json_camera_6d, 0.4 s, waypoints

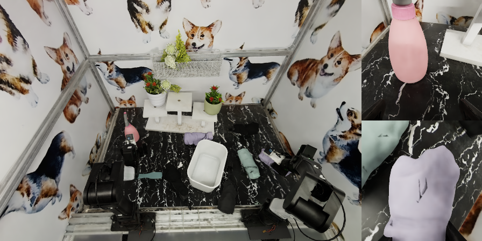R 507 226 869, -7 13 99, 67 -73 14, 50. L -268 144 942, -18 -41 89, 98 -19 11, 90. Camera 885, -2 -64 -76
{"right": {"position": [0.507, 0.226, 0.869], "rotation": [-0.739, -0.673, 0.038, 0.671, -0.728, 0.142], "gripper": 0.050}, "left": {"position": [-0.268, 0.144, 0.942], "rotation": [-0.120, -0.892, -0.435, 0.976, -0.185, 0.111], "gripper": 0.090}}

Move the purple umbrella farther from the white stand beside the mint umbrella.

{"right": {"position": [0.508, 0.218, 0.865], "rotation": [-0.749, -0.662, 0.020, 0.661, -0.744, 0.104], "gripper": 0.043}, "left": {"position": [-0.268, 0.144, 0.942], "rotation": [-0.120, -0.892, -0.436, 0.976, -0.185, 0.111], "gripper": 0.090}}
